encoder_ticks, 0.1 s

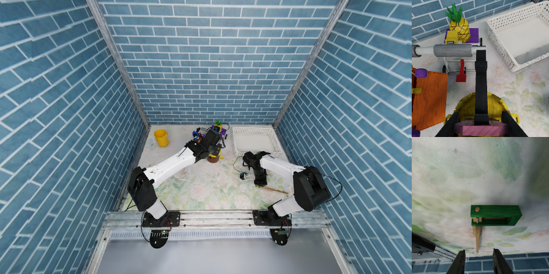R joints 23 86 51 -69 19 -49, 183 -284 59, -11 -39 -91, 97 -25 -1, 33. L joints -47 91 82 -35 -16 -14, 335 14 238, 67 -32 -67, -43 -90 -1, 48. Camera -138 74 864, 65 -1 -76, -1 -100 1
2312,3032,2623,1258,2260,1485,33,1511,3078,2978,1649,1867,1884,48

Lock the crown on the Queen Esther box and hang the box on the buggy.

2312,3032,2623,1258,2260,1485,33,1511,3079,2982,1658,1864,1888,37
